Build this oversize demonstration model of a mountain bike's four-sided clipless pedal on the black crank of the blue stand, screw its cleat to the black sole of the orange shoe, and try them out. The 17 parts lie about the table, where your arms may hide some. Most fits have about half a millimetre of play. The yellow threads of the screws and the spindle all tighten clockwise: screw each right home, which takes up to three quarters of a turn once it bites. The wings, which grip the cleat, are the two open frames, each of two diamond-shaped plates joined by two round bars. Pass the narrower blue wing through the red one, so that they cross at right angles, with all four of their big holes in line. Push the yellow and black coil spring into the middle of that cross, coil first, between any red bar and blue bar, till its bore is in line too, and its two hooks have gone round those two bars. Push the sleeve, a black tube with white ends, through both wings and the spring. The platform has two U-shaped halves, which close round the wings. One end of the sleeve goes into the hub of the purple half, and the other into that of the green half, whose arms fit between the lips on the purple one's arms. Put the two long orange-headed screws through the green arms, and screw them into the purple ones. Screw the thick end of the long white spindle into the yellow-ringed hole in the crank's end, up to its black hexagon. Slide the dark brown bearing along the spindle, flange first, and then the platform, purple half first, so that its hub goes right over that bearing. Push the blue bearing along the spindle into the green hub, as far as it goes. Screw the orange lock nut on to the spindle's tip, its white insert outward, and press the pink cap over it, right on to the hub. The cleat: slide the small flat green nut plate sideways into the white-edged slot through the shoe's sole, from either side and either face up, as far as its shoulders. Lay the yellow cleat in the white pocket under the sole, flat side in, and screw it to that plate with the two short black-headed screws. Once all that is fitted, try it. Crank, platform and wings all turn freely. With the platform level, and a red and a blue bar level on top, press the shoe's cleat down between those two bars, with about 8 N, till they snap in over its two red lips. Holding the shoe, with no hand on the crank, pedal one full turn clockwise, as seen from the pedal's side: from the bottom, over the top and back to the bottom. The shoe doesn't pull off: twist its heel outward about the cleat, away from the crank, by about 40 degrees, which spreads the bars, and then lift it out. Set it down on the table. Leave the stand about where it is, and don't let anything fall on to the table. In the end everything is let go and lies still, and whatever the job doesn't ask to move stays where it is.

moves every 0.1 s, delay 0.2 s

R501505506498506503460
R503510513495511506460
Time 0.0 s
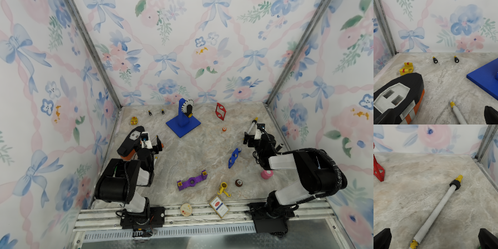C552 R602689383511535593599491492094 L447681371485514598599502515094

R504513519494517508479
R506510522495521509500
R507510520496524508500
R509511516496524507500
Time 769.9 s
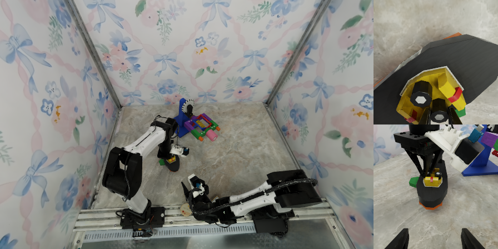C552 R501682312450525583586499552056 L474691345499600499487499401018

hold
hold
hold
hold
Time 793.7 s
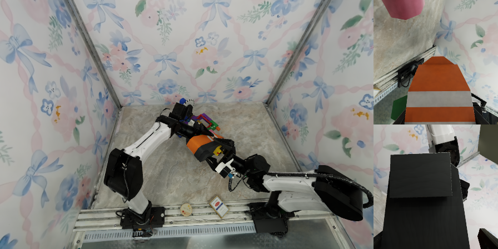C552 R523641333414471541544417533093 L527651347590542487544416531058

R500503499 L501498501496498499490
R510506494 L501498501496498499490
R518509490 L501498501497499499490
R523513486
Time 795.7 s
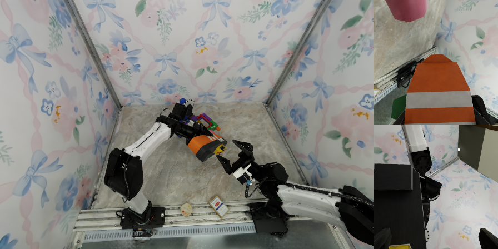C552 R539636327419459542554419524094 L527652347590542487544417534058

R491527499493497492500 L501497499
R495516500496498495500 L501497499
R497507499498499497500 L500497500
R499502499 L500498500
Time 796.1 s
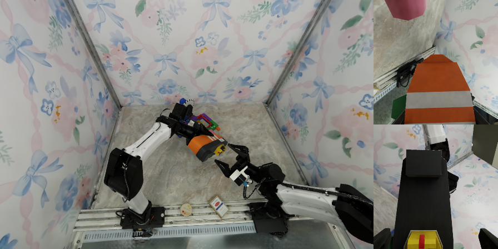C552 R537645327415469542545416530094 L528652347590542487544417534058

L500498500
R501497499
R501497499
R501497500
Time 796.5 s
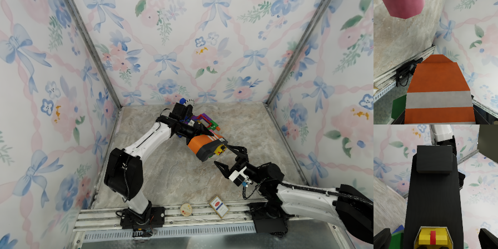C552 R536647327414472542543416533094 L528651347590541486544417534058

hold
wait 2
L500492509508500502490
L501484519516501503490
L501478525523501504490
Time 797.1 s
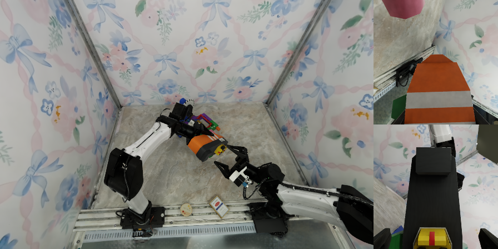C552 R537646327414472542543416532094 L528651347590541486543416534058

L498482527526501506490
L495489525526501509490
L493492526526501511490
R501505509493501503472 L492493525527501512490
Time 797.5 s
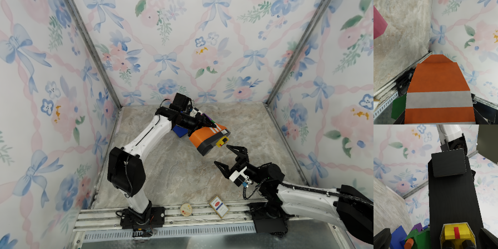C552 R537646327414472542543416532094 L530640353590542492543411514058

R501510517486502505472 L490492524527501513490
R503514522480503508485 L488493522527501514490
R505513525478504510500 L487494522527501514490
R508509525478505513500 L486499522527502515490
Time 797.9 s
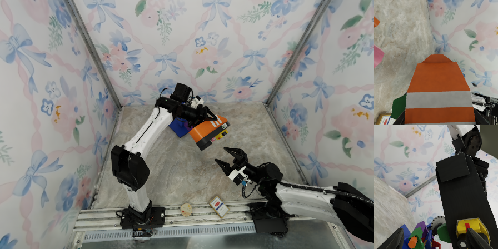C552 R536649329414475544543418538067 L529633360587549501549413489058

R509507525478505515500 L485502522527502515490
R509507525478505516500 L485508524528502516490
R509507524479505516500 L484513526528502517490
R510506523480506517500 L484516528529502517490
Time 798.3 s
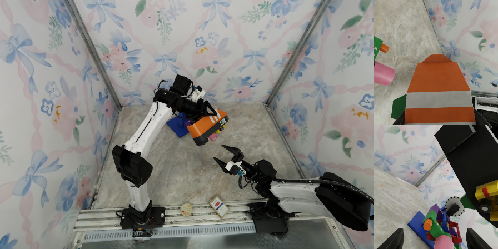C552 R537658337418483554549432554067 L528628364583555510554423466058

R510506523480506517500 L484518530529502517490
R511506523481507518500 L484518532530503517490
R511507524481507519500 L484519534530503518490
R511508523481508519500 L483520536530503518490
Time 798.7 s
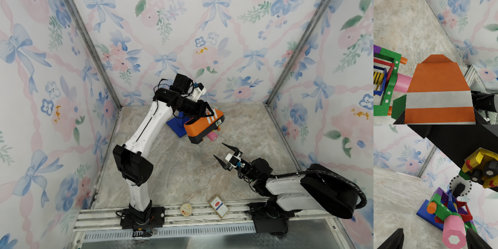C552 R539665343423490563559450564067 L525630368577561518560440447058

R512507523482508520500 L483522537530503519490
R513506522483509520500 L484522538530503520490
R513507522484509520500 L485520539530503520490
R509501516489506516500 L487515534525501516490
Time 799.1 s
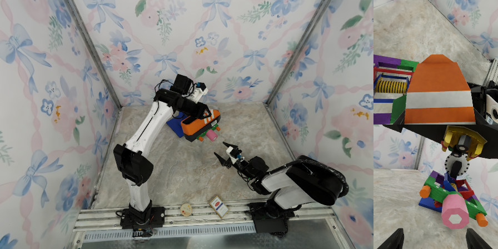C552 R542672349430497571569472567067 L523634372571565526561461431058

R505498517492505514500 L489513532521500514490
R502495517495504512500 L491511530518499512490
R500497517495504511500 L493510529517499511490
R501499515496504509500 L493508528516498510490
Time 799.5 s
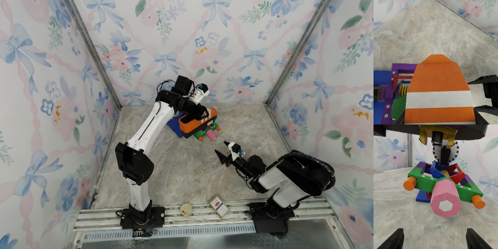C552 R545676354435500576576490565067 L521637377565568533560480422058

R501497510498503508500 L493505524514497509490
R502495507499502506500 L495503523513497507490
R502493505501501505500 L497503523511496506490
R501491504501501504500 L499503523510496506490
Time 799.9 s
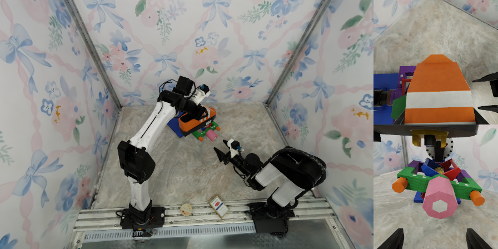C552 R544678358437502578578497563067 L521640380563569535559488420058

R500492503502501504500 L501502523510496505490
R500492503502501504500 L500498521510496505490
R500493502502500503500 L497495519510496504490
R500495502 L495492518511495504490
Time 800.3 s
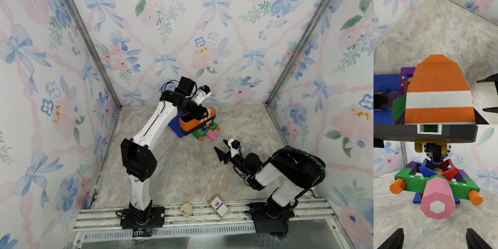C552 R544677358438501579579499562067 L522643383562570535558489420058

R500496501 L494494516510495504490
R500497500 L494494516510495504490
R499497499 L494494516510496504490
R500497499 L494495514509496504490
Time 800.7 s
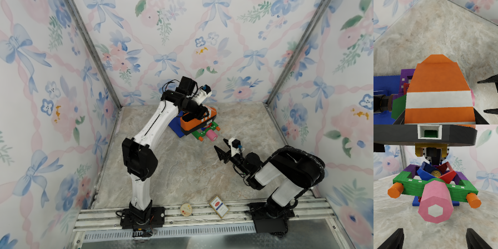C552 R545677359439499579579500561067 L523642383562570536559490420058

R500497500 L495495511507497503490
R500497499 L496497508505497502490
R500496499 L497498505503498501490
R499496499 L498498502
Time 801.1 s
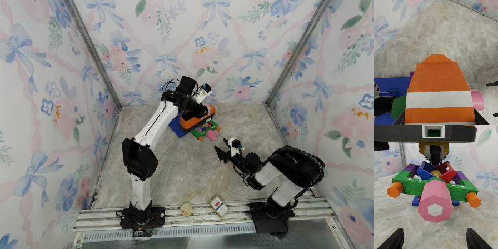C552 R545677359439500579579500561067 L522642386559569542561496420058

R499496499
R500496499 L499500498
R500495499 L500500498
R500495499 L500500498
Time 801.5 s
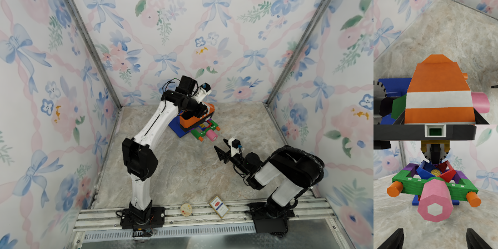C552 R545677359439500579579500561067 L521641388558569544562499421058

R500495500 L500500498
R500495500 L500500498
R500495500 L500500498
R500495500 L500500498
R500495500 L500500498
R500495500 L500500498
R500495500 L500504499499500501490
R500495500 L501507499
R500495500 L502509500
R500495500 L501508500
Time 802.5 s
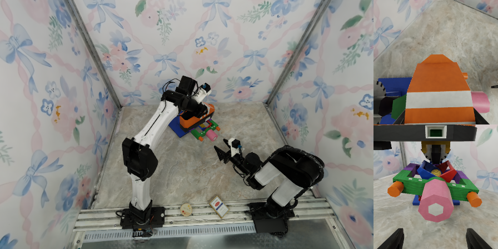C552 R545677359438500579579500562067 L521642388557569544562499421058

R500496500 L501505501500500501490
R500496500 L502503503
R500496500 L502505503501500501490
R500495500 L502507503
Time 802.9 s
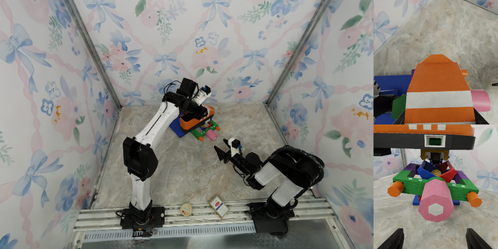C552 R545677359438500579579500562067 L521645387557571542561498421058

R500496500 L501507503
R500496500 L500505503
R500495500 L500503503
R500495500 L500503503
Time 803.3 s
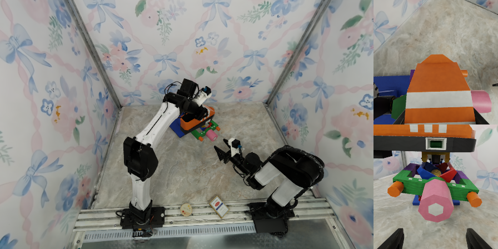C552 R545677359438500579579500562067 L522646387557571542561498421058

R500495500 L500503503
R500496500 L500503502
R500496500 L500503502
R500495500 L500503501
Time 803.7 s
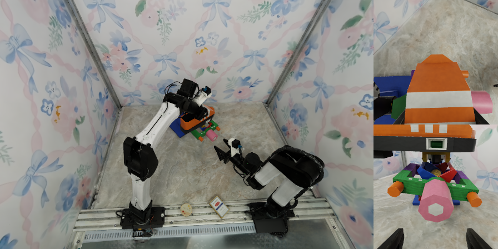C552 R545677359438500579579500562067 L522646387557571543561498421058

R500496500 L501503501
R500496500 L501503501
R500495500 L501503500
R500495500 L501502500
R500496500 L500503501
R500496500 L500503501
R500495500 L500502501
R500496500 L500502501
R500496500 L501506501499500502490
R500495500 L501509501
R500495500 L500510501
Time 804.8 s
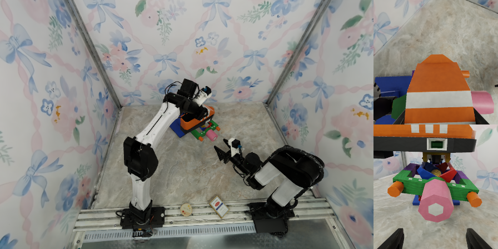C552 R545677359438500579579500562067 L522646388556571543561499421058

R500496500 L500510500
R500496500 L497509499501500498490
R500495500 L495505498503500496490
R500496500 L493504497503499496490
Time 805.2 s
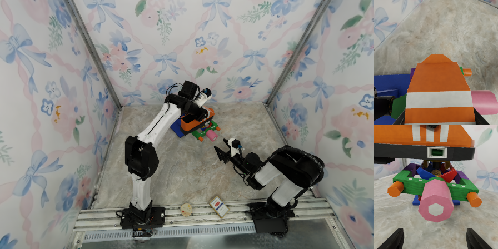C552 R545677359438500579579500562067 L522650388555572542561499421058

R500496500 L494500494502500497490
R500496500 L496498497
R500495500 L496501497
R500496500 L495502497
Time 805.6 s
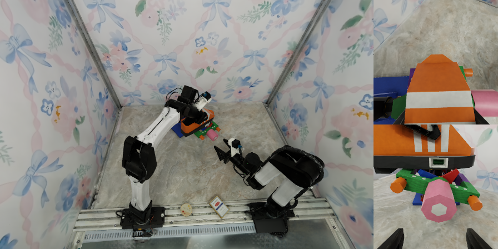C552 R545677359438500579579500562067 L523654388557569544561500421058

R501496500 L494505496
R500495500 L494508496
R500496500 L494508496
R500496500 L494508496497499501490
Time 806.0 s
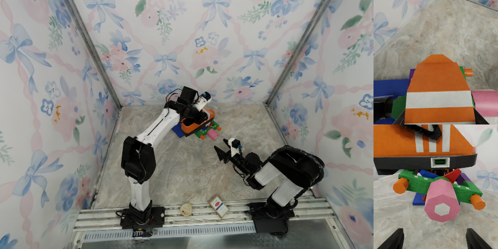C552 R545677359438500579579500562067 L523654388559567545560501420058

R500496500 L494508496496499501490
R500495500 L493508496496499502490
R500496500 L493508496496499502490
R500496500 L493508496496499502490
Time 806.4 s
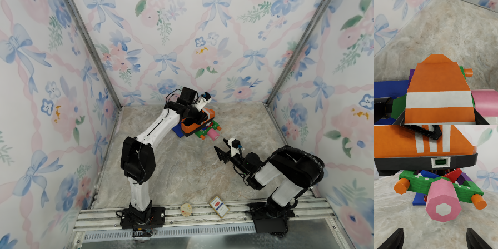C552 R545677359438500579579500562067 L523654388559566546560501420058

R500496500 L494508496496499502490
R500496500 L494508496496499502490
R500496500 L494507496497499502490
R500496500 L495507496497499502490
R500496500 L496507497497499502490
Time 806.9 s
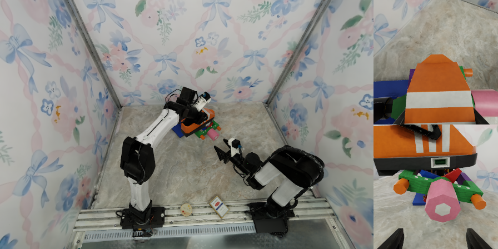C552 R545677359438500579579500562067 L523654388560566545560501420058

R500496500 L497507497497499502490
R500496500 L497507498497499502490
R500496500 L497507498497499502490
R500496500 L498506498498499502490
R500496500 L498506498
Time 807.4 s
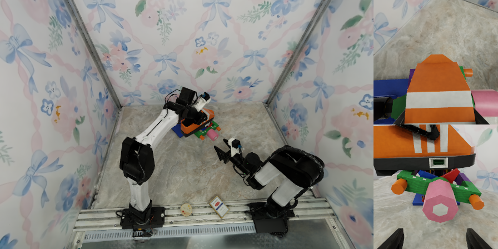C552 R544677359438500579579500562067 L522654388559567545560500420058

R501496500 L499506498
R500496499 L499506498
R500496500 L499506498
R500496500 L499505498
R501496500 L499505498
R500495499 L499505499
R500495499 L500505499
R500495500 L500505499
R501495500 L500505499
R501495500 L500505499
R500495499 L500504500
R500495499 L500504500
R500495499 L500503500
R501495500 L500503500
R501495500 L499503501
R500495499 L499503501
R500495499 L500503501
R500495500 L500503500
R501495500 L500503500
R500495500 L500503500
R500495500 L500503500
R500495500 L493499496
R500495499 L486495491498499501490
R500495499 L480492485499499500490
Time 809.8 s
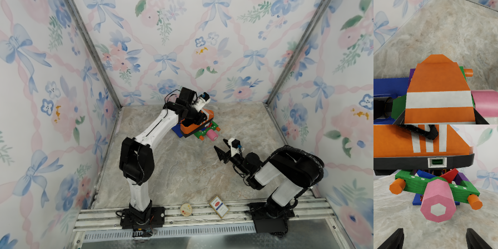C552 R544677359438500579579500562067 L522654387559567545561500421058

R500495500 L475489481499499499490
R501495500 L473485480500500498490
R501495500 L474481480501501497490
R500495499 L476475481502501496490
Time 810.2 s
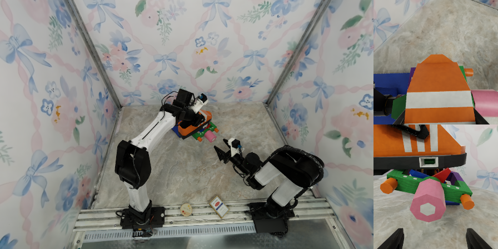C552 R544677359438500579579500562067 L518653384558567546562500422058

R500495500 L476471481502501496490
R500496500 L477465482503501496490
R500497500 L478460483503501496490
R500497500 L480455484504501495490
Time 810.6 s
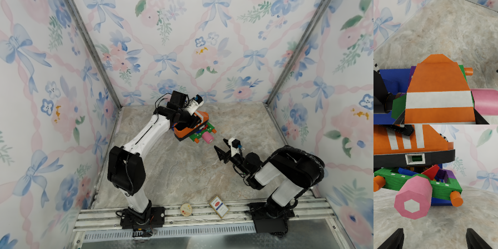C552 R544677359438499579579500562067 L513651381560565547562499422058

R500497500 L482449485505501495490
R500497500 L486443487506501494490
R500497500 L489437489507501493490
R500497500 L495433491509501492490
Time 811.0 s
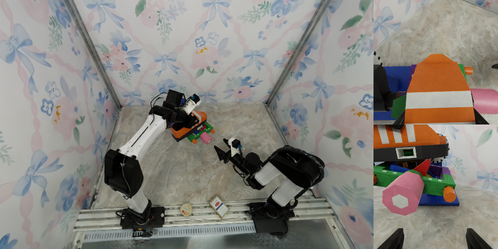C552 R544677359438499579579500562067 L510649379560566545562498422058

R500497500 L501429494511502491490
R500497500 L506428498512502490490
R500497500 L511427502513502489490
R500497500 L517425506514502488490
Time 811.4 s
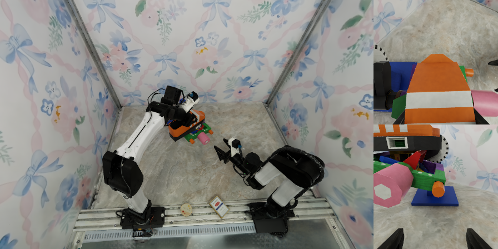C552 R544677359438499579579500562067 L508645377558569544563496423058

R500497500 L515426505516503488490
R500497500 L512427504518503487490
R500497500 L510429501519504486490
R500497500 L510428501520504486490
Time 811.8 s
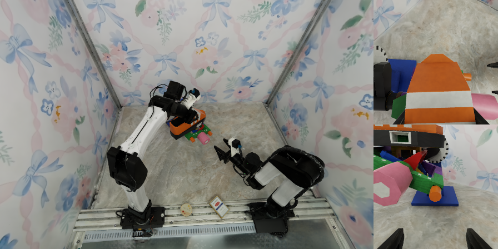C552 R544677359438499579579500562067 L509644379555572541565493424058

R500497500 L510428501520504486490
R500497500 L511428501520505486490
R500497500 L515425505520504486490
R500496500 L515429505520504486490
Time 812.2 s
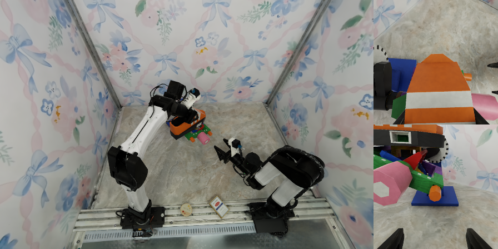C552 R544677359438500579579500562067 L509643379555573541566493425058

R500495500 L522433511520504486490
R500495500 L530439518519505486490
R500495500 L537440523519505485490
R500495500 L543445528519505485490
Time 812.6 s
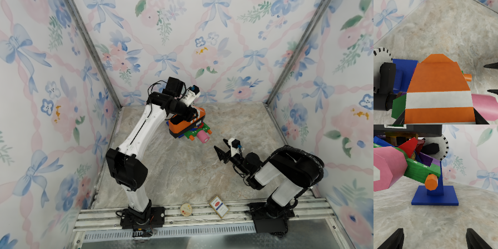C552 R544677359438500579579500562066 L508638378554573542566494425058

R500495500 L548449532520506484490
R500495499 L544448530522506483490
R500495500 L545449531523506483490
R501495500 L539446528524506482490
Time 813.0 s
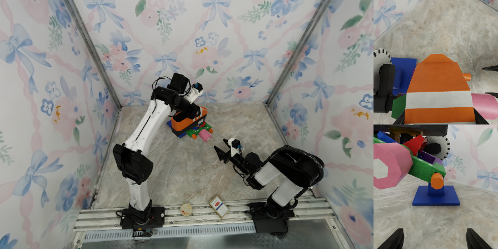C552 R544677359438500579579500562066 L512638380552576540567493426058

R501495500 L536443527525506482490
R500495499 L534440526525506482490
R500495500 L533438525526506481490
R500495500 L532438524526506481490
